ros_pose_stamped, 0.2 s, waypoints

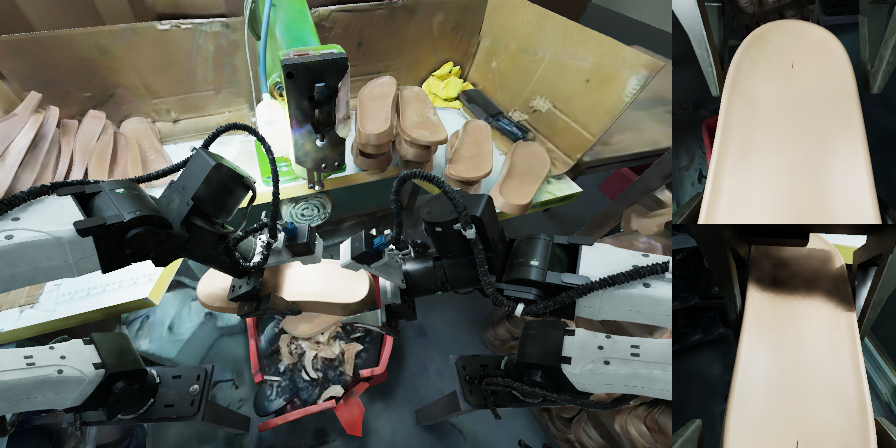R 107 -28 76, 8 86 -51, 100 -6 6, 94. L 122 52 74, -5 -70 -71, -100 9 -3, 86. Camera -87 3 483, 62 -3 -79, -4 -100 1
right_pose: {position: {x: 0.1069, y: -0.0276, z: 0.0758}, orientation: {x: -0.620, y: -0.607, z: -0.379, w: 0.321}}
right_gripper: {position: 0.0940}
left_pose: {position: {x: 0.1219, y: 0.0516, z: 0.0736}, orientation: {x: 0.619, y: -0.687, z: 0.264, w: 0.273}}
left_gripper: {position: 0.0863}

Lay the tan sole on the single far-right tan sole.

right_pose: {position: {x: 0.1173, y: -0.0297, z: 0.0670}, orientation: {x: -0.649, y: -0.584, z: -0.377, w: 0.309}}
left_pose: {position: {x: 0.1225, y: 0.0513, z: 0.0736}, orientation: {x: 0.619, y: -0.687, z: 0.265, w: 0.274}}
left_gripper: {position: 0.0554}
